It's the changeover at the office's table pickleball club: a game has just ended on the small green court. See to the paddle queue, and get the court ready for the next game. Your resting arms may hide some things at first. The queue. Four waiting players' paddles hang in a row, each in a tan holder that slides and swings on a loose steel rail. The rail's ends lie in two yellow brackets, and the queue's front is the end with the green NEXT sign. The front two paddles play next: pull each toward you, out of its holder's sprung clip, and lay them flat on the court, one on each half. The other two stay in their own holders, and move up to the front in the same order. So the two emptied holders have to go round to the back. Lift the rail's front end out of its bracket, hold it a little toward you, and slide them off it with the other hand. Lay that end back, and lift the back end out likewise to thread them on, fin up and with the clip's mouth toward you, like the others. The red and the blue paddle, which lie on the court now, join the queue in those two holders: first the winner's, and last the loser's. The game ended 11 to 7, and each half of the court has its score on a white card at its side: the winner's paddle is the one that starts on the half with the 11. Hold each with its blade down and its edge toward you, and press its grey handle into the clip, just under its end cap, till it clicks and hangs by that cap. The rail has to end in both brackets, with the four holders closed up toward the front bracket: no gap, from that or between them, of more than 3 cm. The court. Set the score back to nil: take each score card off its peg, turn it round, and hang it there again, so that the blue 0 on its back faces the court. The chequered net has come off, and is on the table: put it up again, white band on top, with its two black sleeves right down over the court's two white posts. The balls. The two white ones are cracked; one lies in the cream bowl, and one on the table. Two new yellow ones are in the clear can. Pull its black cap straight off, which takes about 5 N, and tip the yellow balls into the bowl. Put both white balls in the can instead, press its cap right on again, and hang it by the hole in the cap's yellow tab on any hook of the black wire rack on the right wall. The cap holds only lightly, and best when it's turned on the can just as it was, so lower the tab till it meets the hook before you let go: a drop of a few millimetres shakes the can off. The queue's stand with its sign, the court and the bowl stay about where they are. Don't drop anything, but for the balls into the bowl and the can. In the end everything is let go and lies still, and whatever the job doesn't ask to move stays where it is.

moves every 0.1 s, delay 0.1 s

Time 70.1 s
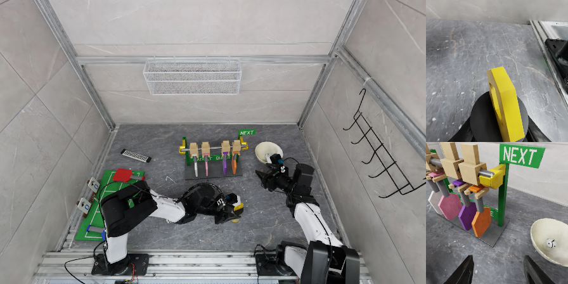C549 R550680367445536576580497560058 L526704329592539509512496401042

L461478540505448493490
L457478542505446493490
L454479541505446493490
L451479541505445493490
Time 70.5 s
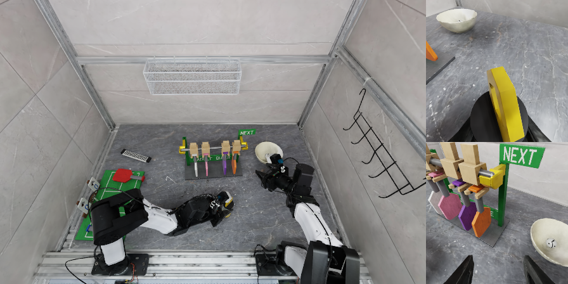C549 R550680367445536576580497560058 L518704336581540544548499412042

L451481537505448493490
L452483533505451494490
L463491525505463494490
L475498518505474494490
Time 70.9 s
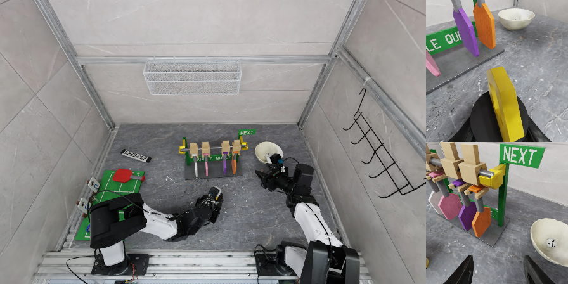C549 R550680367445536576580497560058 L505704346549538578584501446042

L485502512504484495490
L492502508504490496490
L492502505502494498490
L493502503502495500490
